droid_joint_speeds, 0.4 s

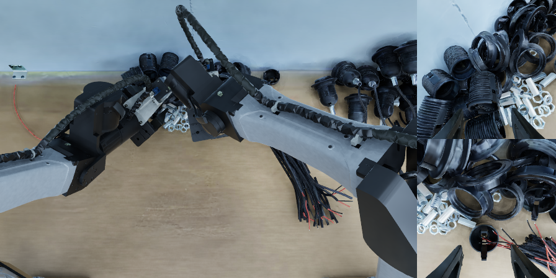R joints 46 117 85 -43 12 33, 333 -15 44, 34 5 -94, 19 -98 2, 57. L joints -27 97 37 26 3 28, 374 107 59, 71 -43 -55, -67 -65 -36, 55. Camera 54 -5 687, 35 0 -93, 0 -100 0

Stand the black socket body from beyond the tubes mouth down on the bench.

[0.00, 0.03, -0.06, 0.08, 0.00, 0.00, 0.40, -0.01, 0.13, 0.05, 0.09, -0.01, 0.00, 0.43]
